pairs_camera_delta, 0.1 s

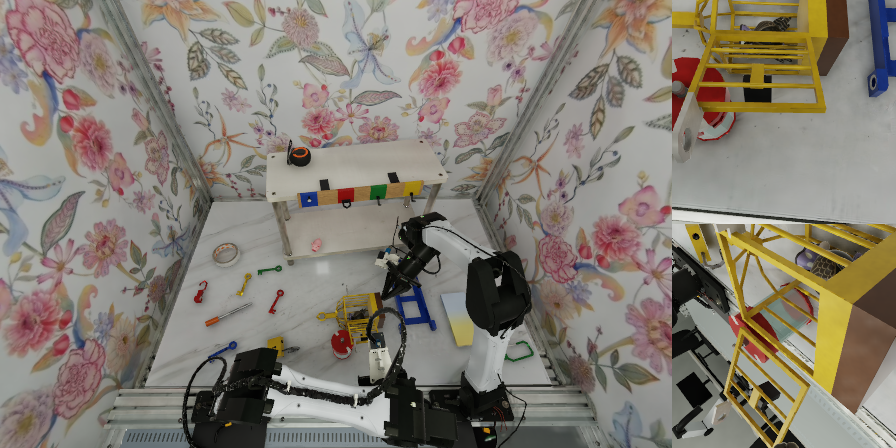R 136 200 797, -60 78 19, 72 42 54, 0. L 97 335 667, 0 -2 100, 99 -14 0, 0. Camera 878, -1 -64 -77

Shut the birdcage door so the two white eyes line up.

R: position x=+3 y=-3 z=+9 rotation rx=-3.9 ry=+0.8 rz=+6.1 | L: position x=-5 y=-2 z=+18 rotation rx=+3.2 ry=-2.5 rz=+2.0
